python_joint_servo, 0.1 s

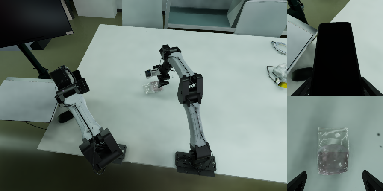R joints 21 143 136 -77 -19 -93, 453 4 81, -2 34 -94, 90 41 13, 94. L joints 44 56 55 -43 11 4, 232 408 227, 63 35 -69, 54 -84 7, 78. Camera -196 4 858, 55 8 -83, 13 -99 -1
right.servo_j([0.368, 2.496, 2.379, -1.345, -0.324, -1.631])
right.gripper.move(0.094)
left.servo_j([0.765, 0.982, 0.954, -0.757, 0.189, 0.076])
left.gripper.move(0.078)

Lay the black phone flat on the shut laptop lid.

right.servo_j([0.359, 2.548, 2.411, -1.346, -0.257, -1.627])
left.servo_j([0.751, 1.071, 1.005, -0.620, -0.089, -0.120])
left.gripper.move(0.037)
